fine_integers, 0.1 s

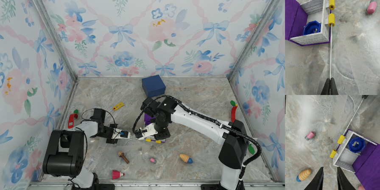R 218 5 135, -3 11 -99, 96 30 0, 23. L 258 170 40, 11 -73 -68, -94 15 -31, 3. Camera -119 70 881, 62 0 -78, 0 -100 0
21800,451,13480,-18110,-24566,-1049,2265,25842,16994,3985,15407,-20628,9944,279

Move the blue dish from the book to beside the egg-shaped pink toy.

23831,469,13186,-20506,-21814,-1036,1980,25850,16975,4005,15412,-20611,9933,0
